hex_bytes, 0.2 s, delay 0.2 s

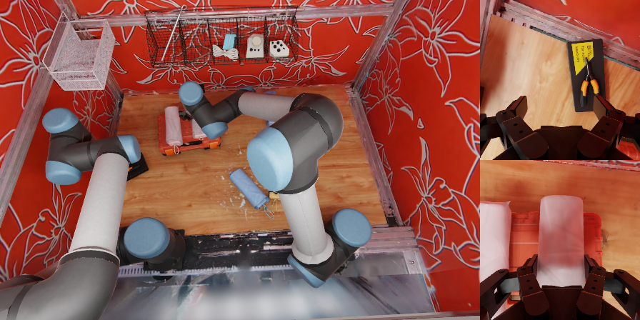R -183 917 690, -7 93 36, 98 1 18, 56. L -474 855 422, 0 100 0, -40 0 92, 85. Camera 1033, -1 88 47, 100 1 0

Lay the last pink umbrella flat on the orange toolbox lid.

7E67FD839800800800BB9800800800800800800001
